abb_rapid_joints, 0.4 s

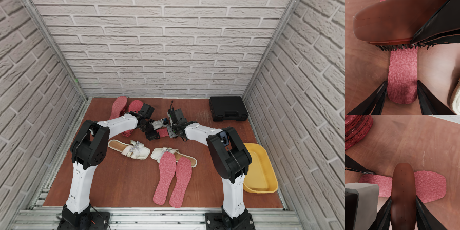R joints 29 117 75 -11 3 5, 449 -66 52, 55 25 -80, 39 -92 -1, 43. L joints -27 130 94 -31 14 43, 441 32 17, 22 -40 -89, -94 -32 -9, 57. Camera -52 -57 802, 63 -1 -78, 0 -100 1
T_ROB_R: MoveAbsJ [29.2,116.8,75.2,-11.0,3.3,4.9], vmax, fine, tool0;
T_ROB_R: g_MoveTo 42.6;
T_ROB_L: MoveAbsJ [-26.9,130.1,94.4,-30.9,14.4,42.7], vmax, fine, tool0;
T_ROB_L: g_MoveTo 56.5;

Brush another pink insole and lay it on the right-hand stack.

T_ROB_R: MoveAbsJ [30.1,118.6,73.9,-6.9,5.4,6.2], vmax, fine, tool0;
T_ROB_R: g_MoveTo 28.3;
T_ROB_L: MoveAbsJ [-26.9,130.1,94.4,-30.9,14.4,42.6], vmax, fine, tool0;
T_ROB_L: g_MoveTo 45.9;
